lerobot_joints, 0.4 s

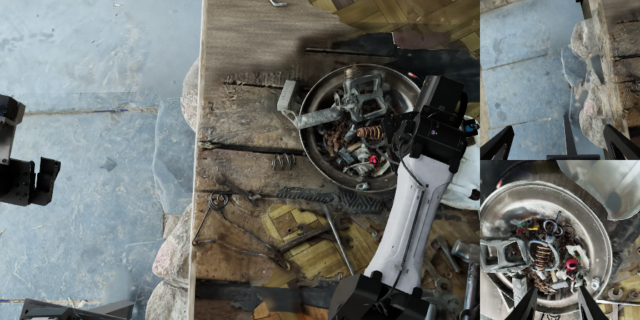R joints -11 123 118 -70 1 55, 465 -325 152, 24 -7 -97, -89 -41 -20, 42. L joints 13 77 97 -83 6 12, 279 277 308, 46 1 -89, -1 -100 -2, 95. Camera 186 -79 1068, 20 4 -98, 19 -98 0
{"right_j1.pos": -11.0, "right_j2.pos": 122.7, "right_j3.pos": 117.9, "right_j4.pos": -70.5, "right_j5.pos": 1.0, "right_j6.pos": 54.9, "right_grip.pos": 45, "left_j1.pos": 13.1, "left_j2.pos": 77.1, "left_j3.pos": 96.9, "left_j4.pos": -82.9, "left_j5.pos": 5.7, "left_j6.pos": 12.4, "left_grip.pos": 100}

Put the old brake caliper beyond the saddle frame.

{"right_j1.pos": -11.5, "right_j2.pos": 140.4, "right_j3.pos": 138.7, "right_j4.pos": -79.1, "right_j5.pos": 0.4, "right_j6.pos": 72.7, "right_grip.pos": 43, "left_j1.pos": 13.1, "left_j2.pos": 77.1, "left_j3.pos": 96.9, "left_j4.pos": -82.9, "left_j5.pos": 5.7, "left_j6.pos": 12.4, "left_grip.pos": 100}
